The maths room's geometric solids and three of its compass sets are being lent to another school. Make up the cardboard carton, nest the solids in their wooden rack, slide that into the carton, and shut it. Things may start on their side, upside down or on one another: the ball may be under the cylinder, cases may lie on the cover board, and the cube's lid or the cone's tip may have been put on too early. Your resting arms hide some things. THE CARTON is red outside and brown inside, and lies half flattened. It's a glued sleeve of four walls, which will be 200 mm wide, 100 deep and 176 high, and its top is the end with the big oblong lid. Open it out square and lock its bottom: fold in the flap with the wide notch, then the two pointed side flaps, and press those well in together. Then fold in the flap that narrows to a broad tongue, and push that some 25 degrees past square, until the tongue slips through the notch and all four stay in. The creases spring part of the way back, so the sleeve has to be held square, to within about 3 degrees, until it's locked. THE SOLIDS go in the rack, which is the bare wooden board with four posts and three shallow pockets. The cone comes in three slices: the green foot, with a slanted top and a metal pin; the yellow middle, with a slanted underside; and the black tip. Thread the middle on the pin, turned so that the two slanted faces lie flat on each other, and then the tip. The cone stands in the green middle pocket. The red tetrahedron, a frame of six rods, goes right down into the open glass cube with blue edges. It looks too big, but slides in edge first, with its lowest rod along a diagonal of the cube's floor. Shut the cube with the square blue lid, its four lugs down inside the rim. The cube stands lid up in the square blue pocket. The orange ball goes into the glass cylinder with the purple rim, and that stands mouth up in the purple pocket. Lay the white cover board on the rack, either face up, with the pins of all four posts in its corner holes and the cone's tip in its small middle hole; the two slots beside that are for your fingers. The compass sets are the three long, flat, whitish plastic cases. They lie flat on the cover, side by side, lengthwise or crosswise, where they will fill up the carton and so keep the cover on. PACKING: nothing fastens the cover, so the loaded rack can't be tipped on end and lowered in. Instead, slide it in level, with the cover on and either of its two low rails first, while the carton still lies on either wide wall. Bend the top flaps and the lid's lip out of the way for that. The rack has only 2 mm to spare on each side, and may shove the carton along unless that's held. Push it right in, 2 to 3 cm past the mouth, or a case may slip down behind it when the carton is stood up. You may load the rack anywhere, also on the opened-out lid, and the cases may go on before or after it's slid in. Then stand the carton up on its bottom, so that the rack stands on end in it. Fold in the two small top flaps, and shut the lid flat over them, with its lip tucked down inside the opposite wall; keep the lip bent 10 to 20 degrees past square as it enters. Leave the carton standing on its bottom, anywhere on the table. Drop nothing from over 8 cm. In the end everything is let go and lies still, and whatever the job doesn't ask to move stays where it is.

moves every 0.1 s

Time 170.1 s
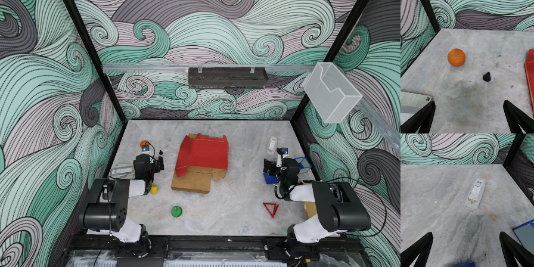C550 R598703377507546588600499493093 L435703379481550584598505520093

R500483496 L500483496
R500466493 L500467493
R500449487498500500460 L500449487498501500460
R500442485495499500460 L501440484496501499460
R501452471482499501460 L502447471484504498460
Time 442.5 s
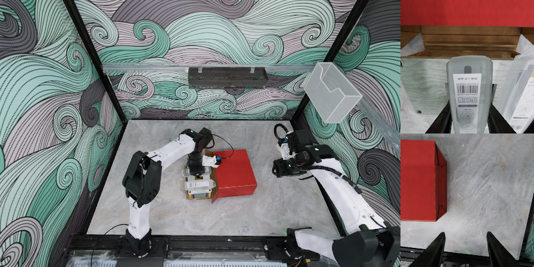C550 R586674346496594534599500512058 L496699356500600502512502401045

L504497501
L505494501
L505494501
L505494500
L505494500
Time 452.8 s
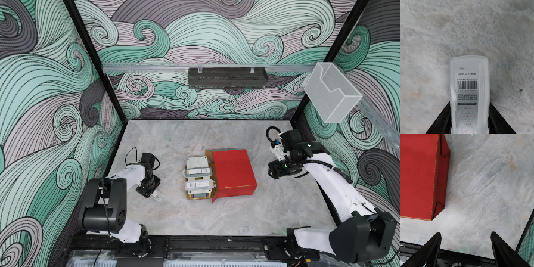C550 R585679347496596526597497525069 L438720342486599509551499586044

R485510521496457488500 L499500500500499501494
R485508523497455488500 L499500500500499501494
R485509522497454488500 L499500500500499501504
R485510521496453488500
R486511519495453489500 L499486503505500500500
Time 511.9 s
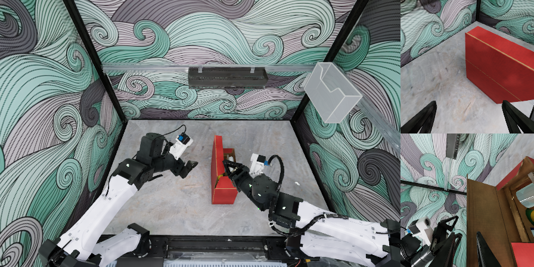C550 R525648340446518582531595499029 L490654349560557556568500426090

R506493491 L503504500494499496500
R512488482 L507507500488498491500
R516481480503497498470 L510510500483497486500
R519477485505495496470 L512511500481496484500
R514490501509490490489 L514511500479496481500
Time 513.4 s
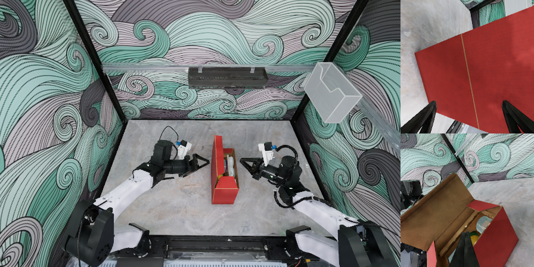C550 R545666355415510552549552570000 L505673350588541526545412486090

R516496486557466488500 L526496503481495482500
R515496483553470489500 L525490502489497495500
R513498482547474491500 L521491501495498505500
R506493482536480494500 L514492504498498514500
R501490485525486496500 L509495505499497519500
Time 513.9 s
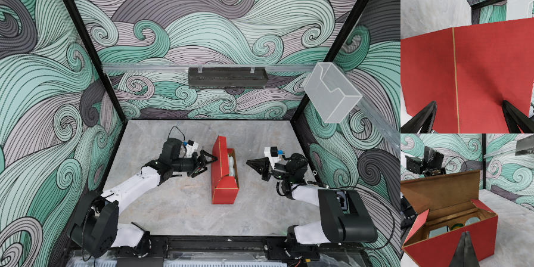C550 R552669353405501531531510595000 L514669351588541524543410498090

R499489488517491498500 L506504502499498522500
R500490492512494498500 L504512499498498525500
R500492495509496499500 L503518498497498526500
R501494496506497499500 L502519498498498527500
R501494498504498500500 L501520498498499522500
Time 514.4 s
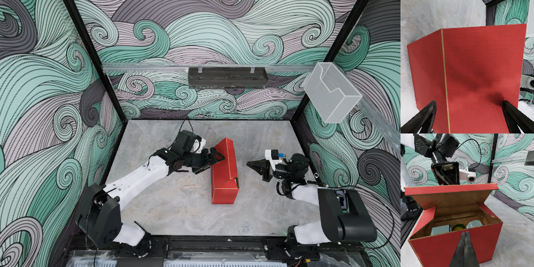C550 R551668351403500525525500597000 L519669351575561525563423498090

R501495499503499500500 L501521498498499518500
R501496500 L500521498498499510500
R500498500 L501520498499499504500
L502516499499500500500
L502515499499500497500
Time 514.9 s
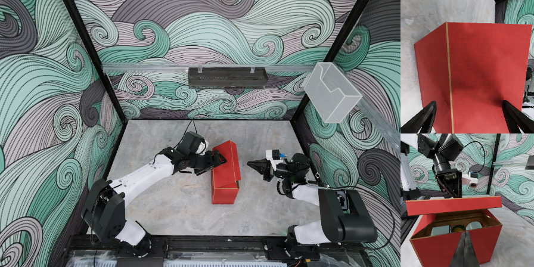C550 R551666351403499524524497597000 L520673351571566525569427498090

L503512499499500496500
L503512499499500495500
L502510498498500494500
L502509497498500494500
L502508497498500493500
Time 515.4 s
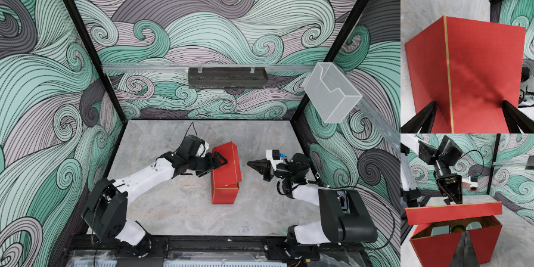C550 R551666351403499524524497597000 L522675351575561525563422498090

L501508497498500493500
L501506497498500495500
L501504496498501497500
L501503496
L501503497
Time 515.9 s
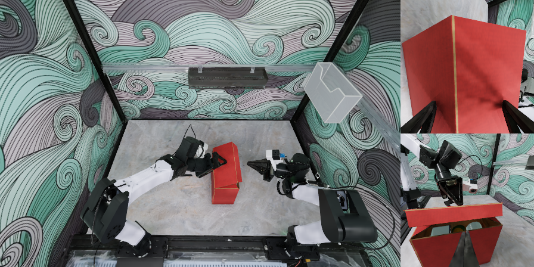C550 R551666351403499524524497597000 L522677352578558526560420499090

L501503496
L501503497
L501502497
L501502497
L501502497
R493500502 L501502497
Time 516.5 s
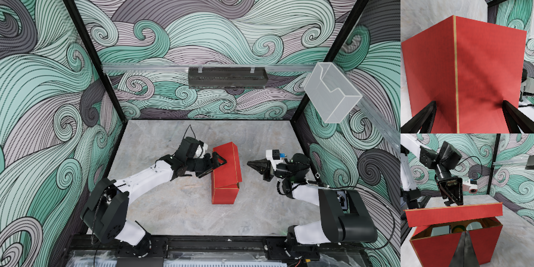C550 R551666351403499524524497597000 L522677352578557526559419500090

R486500503500502500500 L500502497
R481499503 L501502497
R479499504 L501502497
R483499505500504500500 L501502497
R486499505500504500500 L501502497
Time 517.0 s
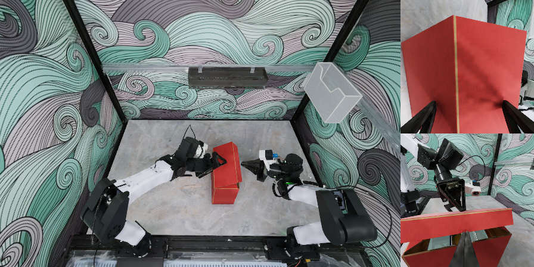C550 R544666350403499524524497597000 L522677352578557526559419499090

R489501505500504500500 L501502497
R491502505500503499500 L501502497
R490503503 L501502497
R488504502500502499500 L501502497
R489503501 L501502497
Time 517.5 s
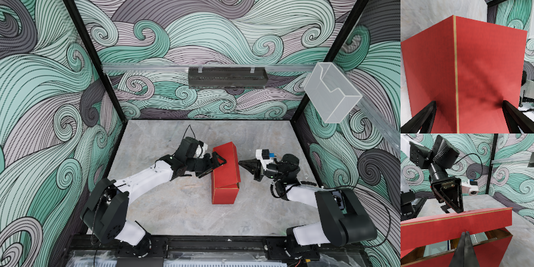C550 R542667352404500528528499596000 L522677352578556526558419500090

R491502500 L501502497
R494501499 L501503497
R495501499 L501502497
R495501498 L501502497
R495501498 L501502497
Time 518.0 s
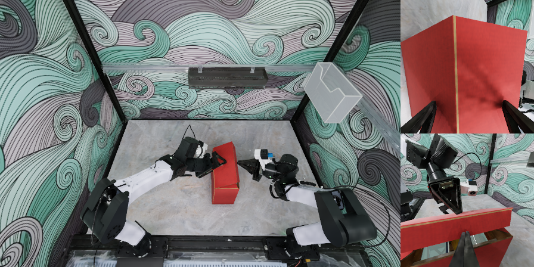C550 R541667352404500529529498596000 L522677352579556526558419500090

R495501498 L501503497
R496502498 L501502497
R498502498 L501502497
R498502498 L501502497
R498503499 L501502497
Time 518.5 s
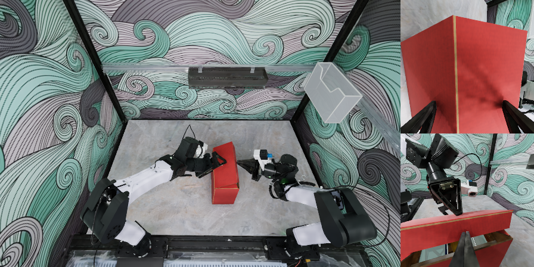C550 R540667352405499530530496595000 L522677352579556526558419500090

R499503499 L501502498
R499502499 L501502498
R499502499 L501502498
R499502499 L501502498
R500502499 L500502498
R500502499 L500502498
R500502499 L500502498
R500502499 L501502498
R500502499 L500502498
L500502498
L500502498
L500502498
L500502498
L501502498
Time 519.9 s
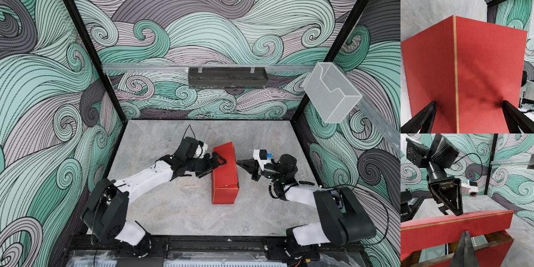C550 R540667352404499529529496596000 L522677352578556526558419500090

R500503499 L500503498500501504500
R500504499498500499500 L500504498500500506500
R500503499 L500504498500500509500
L500504500499500510500
R500500499 L499504501499500511500
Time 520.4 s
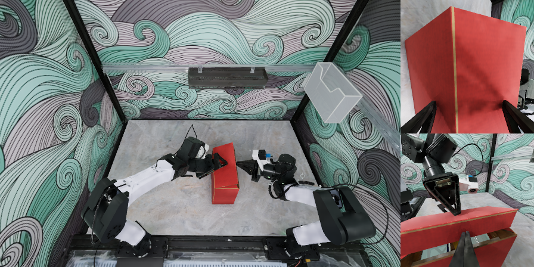C550 R540669352404502529529500596000 L522677351575562525564423500090

R500500499502500499500 L498504502500500512500
R500502499501500499500 L497505503500500512500
R500503500499501498500 L496506504501499513500
R500504500 L496507504501499511500
R500504500500501498500 L495508504501498509500
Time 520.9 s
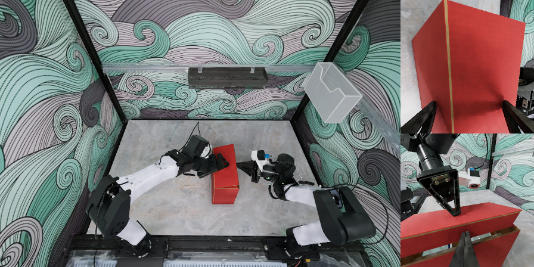C550 R540672352404505528528503596000 L523678350568569524571430499090

R500503500 L495508505501498508500
R500504500502501497500 L495508506500498507500
R500502500502501498500 L495509506500498507500
R500500500503501498500 L495510506500498507500
R500497501503501499500 L495509507501498506500
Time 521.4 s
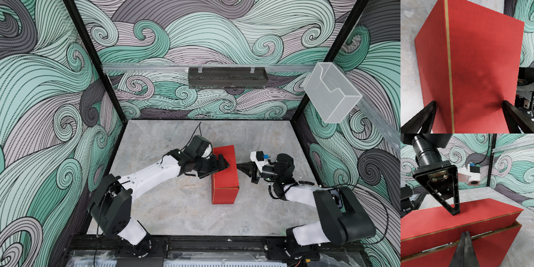C550 R540674352404507528529503596000 L524679350566572523574432499090

R501496501503501500500 L495510506501498506500
R501496501 L495510506501499506500
R501496500 L495510506501499506500
R501496500 L495510506500499506500
R501496500 L495510505500498506500
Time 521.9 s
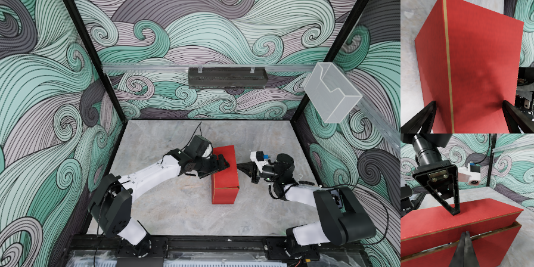C550 R540674352404507528529503596000 L524679350566572524574433498090

R501496501 L495510505500498506500
R501496501 L495510505500498505500
R501496500 L495510505500498505500
R501496500 L495510505500498505500
R501496500 L495512505500498507500
R501496500 L495513505500498508500
R501496500 L495514505500498508500
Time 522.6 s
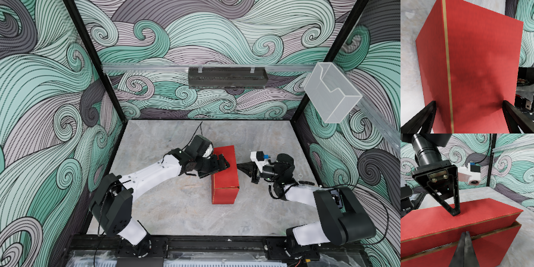C550 R540674352404507528529503596000 L524679350564573524575434498090

R500496500 L495513505500498507500
R500496500 L494512505500498506500
R500496500 L494512505500498506500
R500496500 L494512505500498506500
R500496500 L494512505500498506500
R500496500 L494512505499498506500
R500496500 L494512505499498505500
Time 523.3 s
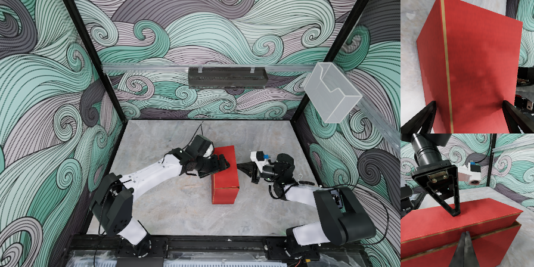C550 R540674352404507528529503596000 L524679350564573524576435498090

R500496500 L494514505499498505500
R500496500 L494516505500498505500
R500496500 L494518505500498506500
R500496500 L494520505500498506500
R507496500 L494522505499498506500
R514496500 L494525505499497507500
R521496499502501498540 L494524504499497506500
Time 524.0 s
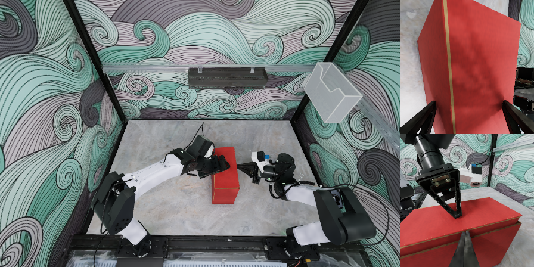C550 R542674351404508527527504596007 L524682350562575523577437498090

R525495499502502496540 L493518504500497505500
R528493499501505492540 L492510505500497503500
R528492499500507487521 L492509505500497503500
R529493498498509484513 L485499505500497503500
R529499495494509482500 L477490505501497503500
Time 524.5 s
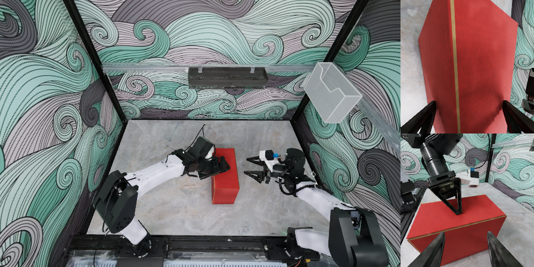C550 R550669349406517530530500595059 L524683350561576523578437498090

R531508494491511480500 L467483504500497503500
R531512492490511479500 L458474504501498503500
R532511491491511478500 L443468505502498502500
R533508491492511477500 L435461506504498501500
R525506494495508482500 L429462503506500504500
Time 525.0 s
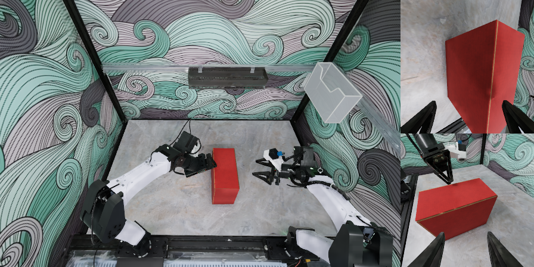C550 R559670347414538535539503592059 L506678350556580523581442502090

R518506496497506487500 L426469499506503509500
R512507498499504492500 L426480495508506518500
R511503502501504494500 L424489493508507525500
R510500505503504495500 L421495490509508530500
R510499506503505495500 L416495492511507533500
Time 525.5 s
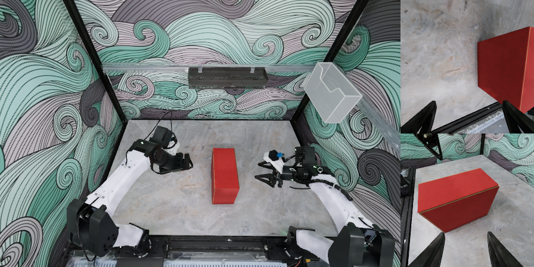C550 R561672345418545534541505591059 L479675348538589523592462495090

R508497506503504496500 L420494494511506532500
R505496504503503497500 L427494495511506530500
R503497503 L437496496509505526500
R501498502 L443498496508504524500
L459497497506502517500
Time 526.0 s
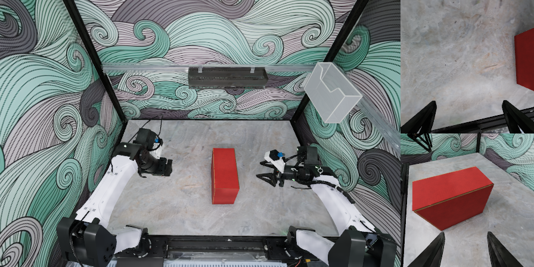C550 R563672346421547538543501590059 L457676346512595529599492485090

L473495499505501511500
L483493501504500506500
L487493502504498504500
L488493502504497503500
L488493502504497503500
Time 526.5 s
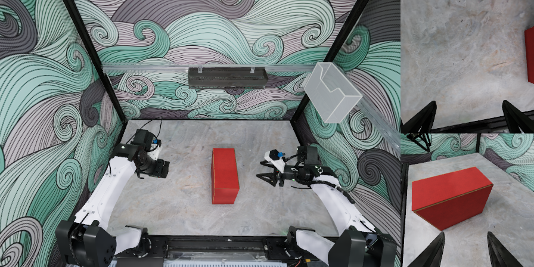C550 R563671346421547538543500590059 L454676346508595530598497482090

L490493502504497502500
L494495501503498501500
L498497501
hold
hold
